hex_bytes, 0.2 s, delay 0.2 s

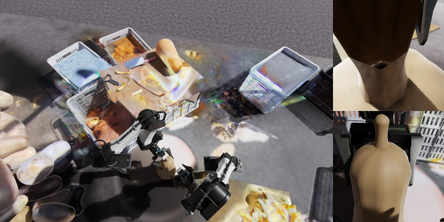R 65 997 158, -60 37 71, 74 -7 67, 93. L 1 1032 213, 67 29 -69, -72 -1 -70, 92. Camera 1268, 0 87 50, 100 0 0

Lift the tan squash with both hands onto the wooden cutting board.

81D7F78317DE81E8280008008008007FC802807734
